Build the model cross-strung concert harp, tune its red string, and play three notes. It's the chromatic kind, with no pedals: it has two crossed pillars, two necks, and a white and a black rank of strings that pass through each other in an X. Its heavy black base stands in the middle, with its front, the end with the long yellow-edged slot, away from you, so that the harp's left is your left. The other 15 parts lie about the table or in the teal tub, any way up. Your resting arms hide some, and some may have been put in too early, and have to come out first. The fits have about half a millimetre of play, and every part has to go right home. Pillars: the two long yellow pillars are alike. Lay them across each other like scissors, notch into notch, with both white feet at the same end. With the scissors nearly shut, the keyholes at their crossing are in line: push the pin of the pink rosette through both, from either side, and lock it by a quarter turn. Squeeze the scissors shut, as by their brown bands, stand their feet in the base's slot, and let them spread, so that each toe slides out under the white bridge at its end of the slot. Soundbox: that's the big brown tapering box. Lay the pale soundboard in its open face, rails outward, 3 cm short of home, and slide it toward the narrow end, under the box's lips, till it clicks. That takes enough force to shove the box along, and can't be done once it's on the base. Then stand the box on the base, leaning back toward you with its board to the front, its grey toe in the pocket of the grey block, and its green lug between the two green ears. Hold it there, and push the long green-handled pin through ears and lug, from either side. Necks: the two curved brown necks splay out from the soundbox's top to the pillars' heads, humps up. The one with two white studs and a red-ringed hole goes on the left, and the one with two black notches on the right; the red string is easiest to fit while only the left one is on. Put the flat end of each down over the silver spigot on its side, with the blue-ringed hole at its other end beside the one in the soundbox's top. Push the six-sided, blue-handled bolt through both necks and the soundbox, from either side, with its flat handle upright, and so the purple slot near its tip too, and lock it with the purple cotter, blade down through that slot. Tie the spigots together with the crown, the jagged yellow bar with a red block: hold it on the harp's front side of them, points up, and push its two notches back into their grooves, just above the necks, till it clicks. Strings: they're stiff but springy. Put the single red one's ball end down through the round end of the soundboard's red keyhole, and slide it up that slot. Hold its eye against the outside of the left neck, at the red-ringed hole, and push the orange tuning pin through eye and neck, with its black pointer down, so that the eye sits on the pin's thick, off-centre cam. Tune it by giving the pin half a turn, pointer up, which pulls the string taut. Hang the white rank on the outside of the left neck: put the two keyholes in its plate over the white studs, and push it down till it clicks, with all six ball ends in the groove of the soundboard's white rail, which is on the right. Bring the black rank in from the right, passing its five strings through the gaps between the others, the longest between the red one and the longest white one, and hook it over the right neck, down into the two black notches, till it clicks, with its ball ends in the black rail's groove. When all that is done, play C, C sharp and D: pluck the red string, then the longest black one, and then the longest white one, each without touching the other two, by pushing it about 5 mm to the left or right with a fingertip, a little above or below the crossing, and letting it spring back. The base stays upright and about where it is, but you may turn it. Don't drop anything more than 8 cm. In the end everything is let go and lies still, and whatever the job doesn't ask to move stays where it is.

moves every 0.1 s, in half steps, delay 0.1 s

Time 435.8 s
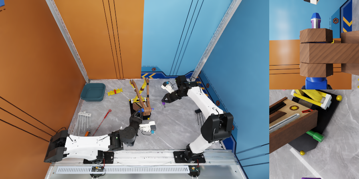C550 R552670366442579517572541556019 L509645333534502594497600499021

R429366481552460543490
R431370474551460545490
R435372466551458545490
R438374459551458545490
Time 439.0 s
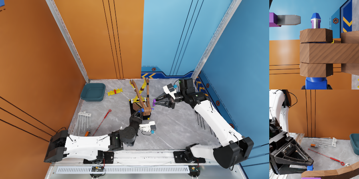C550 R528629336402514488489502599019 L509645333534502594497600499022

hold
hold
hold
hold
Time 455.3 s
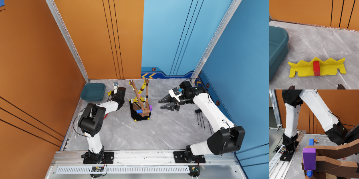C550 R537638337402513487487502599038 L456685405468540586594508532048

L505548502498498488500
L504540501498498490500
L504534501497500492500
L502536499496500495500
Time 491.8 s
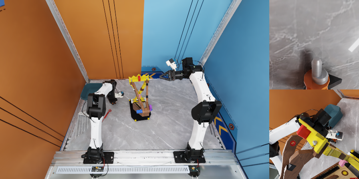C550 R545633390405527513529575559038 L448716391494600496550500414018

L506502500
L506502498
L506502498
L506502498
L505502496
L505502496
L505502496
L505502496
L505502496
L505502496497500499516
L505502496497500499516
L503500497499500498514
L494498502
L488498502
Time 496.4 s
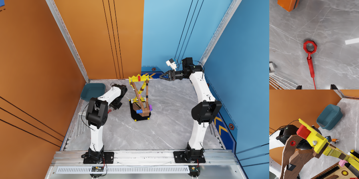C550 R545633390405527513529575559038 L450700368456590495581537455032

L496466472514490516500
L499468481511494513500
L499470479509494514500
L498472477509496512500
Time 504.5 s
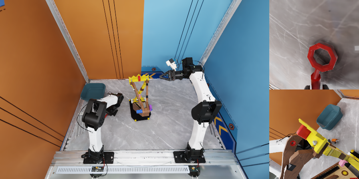C550 R545633390405527513529575559038 L438713362447585500579549464015

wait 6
L500500500499500498500
L500502500499500496500
L500502500498500494500
L498502501495500493500
L498502501495500493500
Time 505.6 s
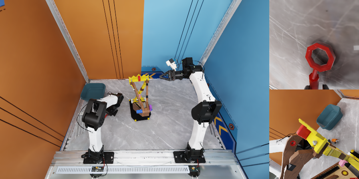C550 R545633390405527513529575559038 L439714362448585499580548463015

L499502503497502492500
L499500503498502494500
L499500504498502494500
L499500504498502494500
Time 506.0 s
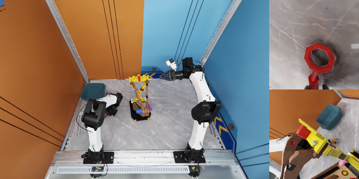C550 R545633390405527513529575559038 L438714362450587497581545463015

L499500504497502492500
L500500506497502492500
L500500506499502492500
L498502505499502492500
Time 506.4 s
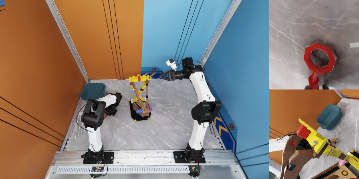C550 R545633390405527513529575559038 L438714362452588496582543462015

L498502505500500494500
L498502505500500494500
L499502504
L499500504
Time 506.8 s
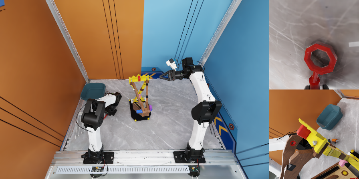C550 R545633390405527513529575559038 L438714362453588495582541461015

L499500504
L499502504
L499502504
L499500504
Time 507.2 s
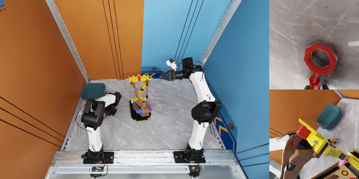C550 R545633390405527513529575559038 L438714362454589495583540460015

L499500504
L499500504
L501500504
L501500504
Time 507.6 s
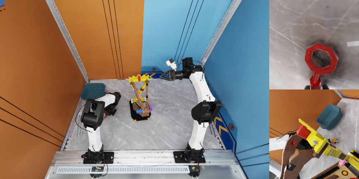C550 R545633390405527513529575559038 L438715362455589494583539460015

L501500504
L501500504
L501500504503500501485
L501500502503500501485
L499500498500500500492
L497498492496500501492
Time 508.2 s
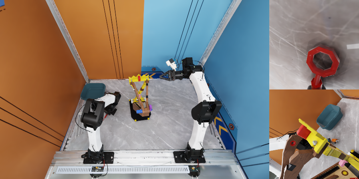C550 R545633390405527513529575559038 L438715363456590497583540462009

L497498492496500501492
L497498492
L497498492
L497498492
L498498494
L498498494
L498498494
L499498496
L499498496
L499498496
hold
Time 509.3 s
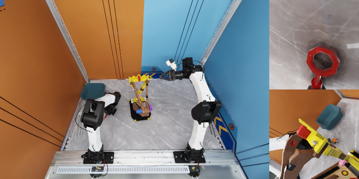C550 R545633390405527513529575559038 L438715363456589496583540461009

hold
hold
hold
hold
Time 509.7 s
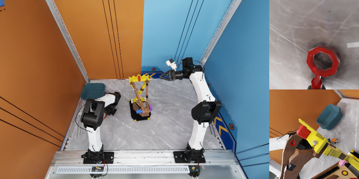C550 R545633390405527513529575559038 L438715362455589495583540461009

hold
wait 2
R494526506497502492500 L501478497
R488550513495506487500 L500456494498500501492
R481578513491506482500 L504440499501502496492
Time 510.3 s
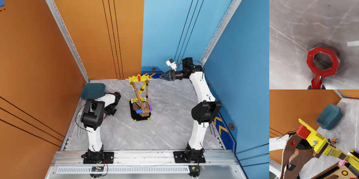C550 R545634390405527513530575559038 L437714361455589493583539460009

R478592510488508479500 L509428512509504490492
R476574504492506479500 L512434515512504487492
R478568497496506478500 L512434515517506481492
R481566494499506479500 L514432514521508475492
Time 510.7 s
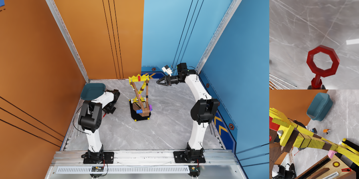C550 R542650391408537511537578550038 L438705361457590495584537460009

R482564492499506479500 L514432516522508473492
R483568489497506480500 L515426518525508470492
R483570489498506477500 L518428519527510469492
R486568486499506479500 L518432521527510469492
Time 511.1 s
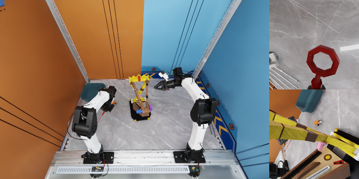C550 R539661389411544509543578545038 L438696361466594502587532462009

R487568481499506479500 L522426526531510468492
R488568479499506479500 L524422530533512467492
R491562480499506479500 L522426532531512468492
R490562478499506479500 L523418534536512464492
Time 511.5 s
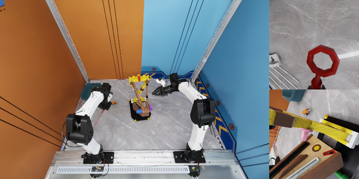C550 R537674384416553507551576539038 L438687361480597512590523463009

R492564473499506479500 L526412537541514460492
R495544481501504485500 L525430533535512468492
R496534482502504487500 L528424537539514467492
R497526486503502490500 L530422542543516465492
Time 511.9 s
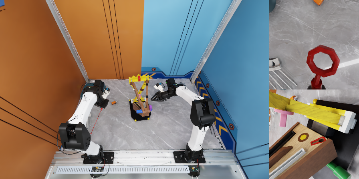C550 R536686377421561504558573534038 L439676362497597524592512463009

R497518486504502492500 L527414545549516459492
R497508492502502495500 L529404549554516457492
R498496501505502496500 L531400550558518455492
R499492503507502495500 L533400550558518455492
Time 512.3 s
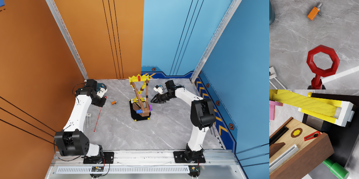C550 R536690375422563503560573533038 L440670362511594534593502463009

R499492503507502495500 L534402552558518455492
R499492503505500496500 L534404552560518455492
R498494501 L537408548560520455492
L536410546561520457492
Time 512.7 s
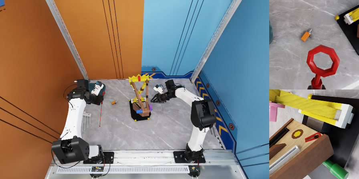C550 R536689376423564505561571534038 L441659365532580551591488461009

L540408545561520458492
L541408543563520458492
L542408538565520457492
L539406537565518457492
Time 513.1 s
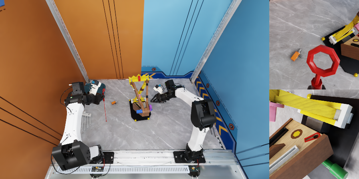C550 R536689376424565505562571534038 L444653367548562562587477455009

L536402536566516459492
L535398536567516463492
L531402538567514467492
L527406539564512470492
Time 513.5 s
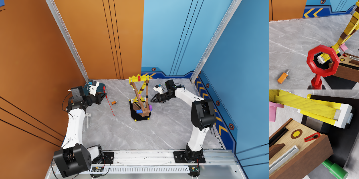C550 R536689376424565505562571534038 L448650370559539570580468450009

L528410537563512473492
L529412534561510476492
L535414526560512478492
L538418518558514479492
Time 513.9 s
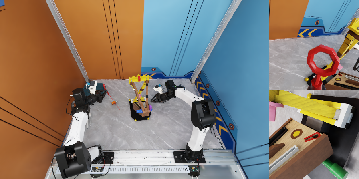C550 R536689375424565505562571534038 L450647375563519575576463446009

L539420503556516478492
L541422489556516478492
L534424483550514486492
L532428476547514489492
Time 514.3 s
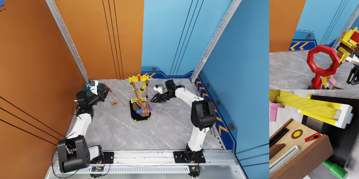C550 R536689376424565505562571534038 L454646378566502575569459440009

L526432473542512493492
L528446471538512493492
L526454473533512497492
L525462476531510497492
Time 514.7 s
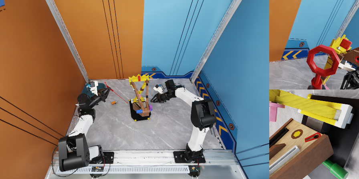C550 R536689376424565505562571534038 L456642376568492573565460435009

L523466477529510498492
L523472477527510499492
L518470479526508501492
L516466479527508503492
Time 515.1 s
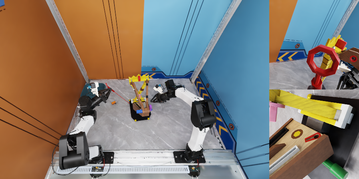C550 R536689376424565505562571535038 L458643375569488571562458433009

L515462482527506503492
L513464483525506504492
L513468484525506504492
L513470484523506504492
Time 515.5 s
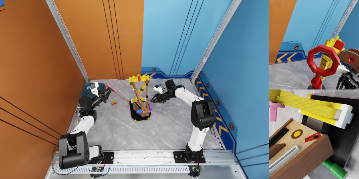C550 R536689376424565505562571535038 L458642375569487571561459432009

L512472485523504504492
L508472486520502503492
L505474490518502504492
L502480493514500503492
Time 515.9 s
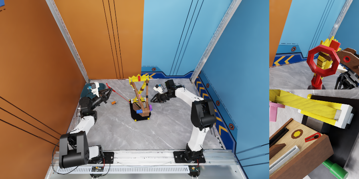C550 R536689376424565505562571535038 L459641374571484568560463429009

L501486496510500503492
L499492498
L500496500
hold
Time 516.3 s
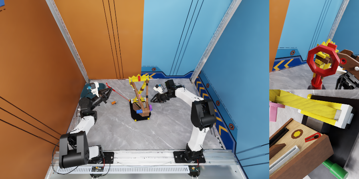C550 R536689376424565505562571535038 L460639373572481567560467427009

hold
hold
hold
hold
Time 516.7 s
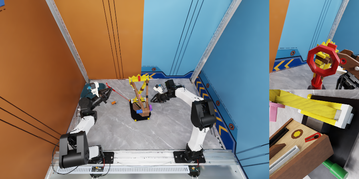C550 R536689376424565505562571535038 L460638373572481567560468427009

hold
hold
L513500506497498499492
L528502511497494499492
L539502513497494499492
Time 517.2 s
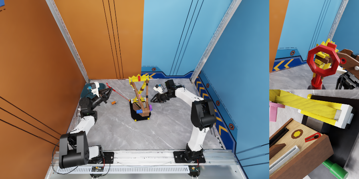C550 R536689376424565505562571535038 L461639373572481567560468426009

L540500515500492500492
L535496515500490500492
L538494516502490499492
L538490516502490499492
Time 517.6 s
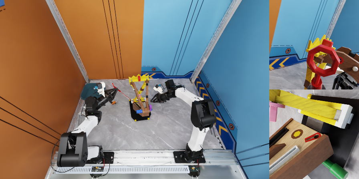C550 R536689376424565505562571535038 L470641374573483566559467426009

L536488517504490499492
L537488519504490499492
L537492520502490499492
L537496520502492499492
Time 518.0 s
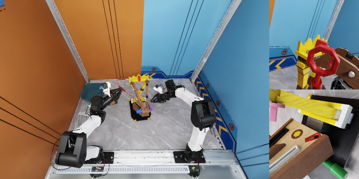C550 R536689376424565505562571535038 L478640374573482566559468426009

L537496519504492499492
L530498519506494498492
L525498516508494497492
L521492516512492498492
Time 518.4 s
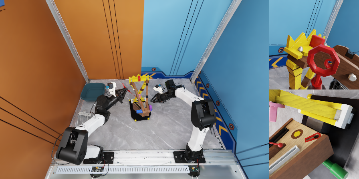C550 R536689376424565505562571535038 L486643375573484566559467427009

L519488512514494497492
L521490511516494498492
L519492512516496498492
L516494509517496500492
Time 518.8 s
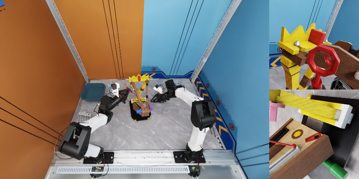C550 R536689376424565505562571535038 L490646377573484567560469427009

L514496508515496501492
L508490505516496503492
L506488506516496503492
L506492506516496503492
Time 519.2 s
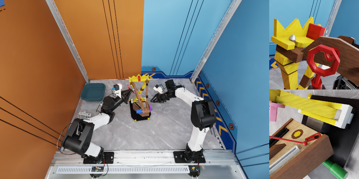C550 R536689376424565505562571535038 L493649377573484566561472426009

L506494506516498503492
L506496506513498502492
L506494506513498502492
L506492504511498500492
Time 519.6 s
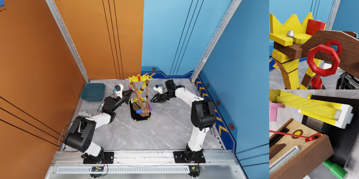C550 R536689376424565505562571535038 L494651378573484566562477425009

L503488503510498498492
L501486502508498497492
L499486503508498497492
L499486503508498497492
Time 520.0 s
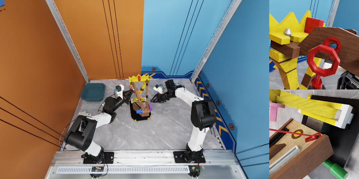C550 R536689376424565505562571535038 L495651378573484566563479425009

L499486503508498497492
L499486503505498496492
L499488503
L501492502
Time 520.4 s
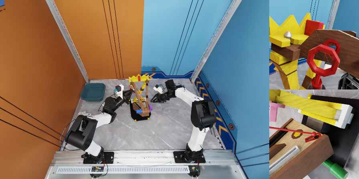C550 R536689376424565505562571535038 L495651378573482566563480425009

L501496502
hold
hold
hold
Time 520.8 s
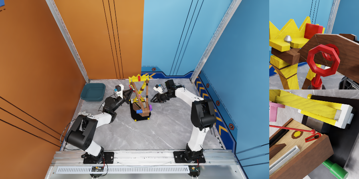C550 R536689376424565505562571535038 L495649379572480566563480425009

L500504500498500501492
L503508501497500503492
L503510501
L503510501496500506492
L502512499496500506492
L504512499496500508492
L504510499496500506492
L502508499498500505492
L499506498
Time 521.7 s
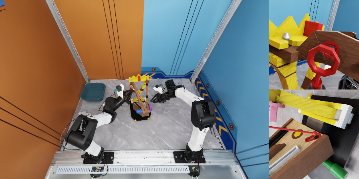C550 R536689376424565505562571535038 L496650379573482566563480425009

hold
hold
hold
hold
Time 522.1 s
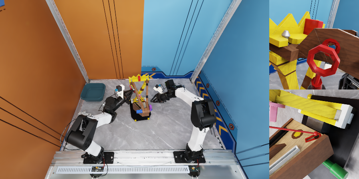C550 R536689376424565505562571535038 L496651379573483566563480425009

hold
L499494498
L499494498
hold
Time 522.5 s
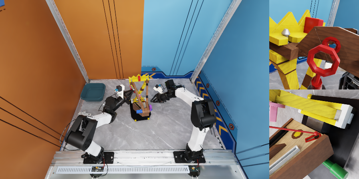C550 R536689376424565505562571535038 L496651379573484566564481425009

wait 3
L500502500498498501492
L501504502
L503506501496498501492
L503508501
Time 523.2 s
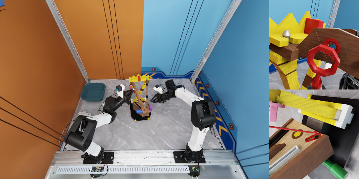C550 R536689376424564505562571535038 L495651379573484567564481426009

L504508499494500502492
L504506499
L506506498
L506508498496500501492
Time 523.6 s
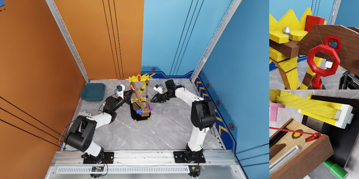C550 R536689376424564505562571535038 L496652379573486567564480426009

L504508501
L504510501494500502492
L504508499
L504506499
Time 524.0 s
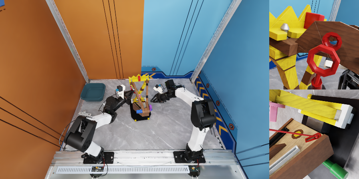C550 R536689376424564505562571535038 L496652378573487567564479426009

L504504499
L504504499
hold
hold
